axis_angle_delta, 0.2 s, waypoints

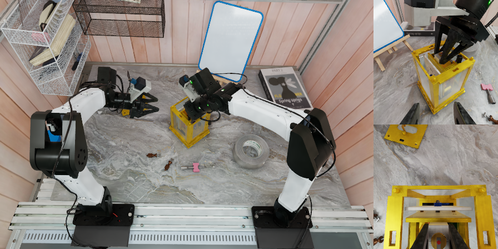R 355 17 161, 44 38 -81, 65 -76 0, 20. L 346 144 193, 15 -93 -33, -99 -16 -1, 39. Camera -151 41 839, 54 -2 -84, 1 -100 2

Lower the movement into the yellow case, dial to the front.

right position: 0.2 -0.1 -0.2; rotation: 0.97 0.22 0.06 0.3; gripper: 0.0
left position: 0.0 0.0 0.0; rotation: -0.53 0.63 0.56 0.5; gripper: 4.0
